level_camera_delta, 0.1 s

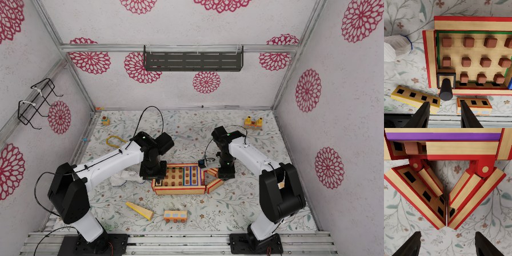R 129 799 399, -1 100 1, -2 -1 100, 69. L -162 771 359, 0 100 0, 100 0 2, 39. Camera 890, -1 77 63, 100 1 0

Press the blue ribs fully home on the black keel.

R484482505497521499501 L500499499500500500499
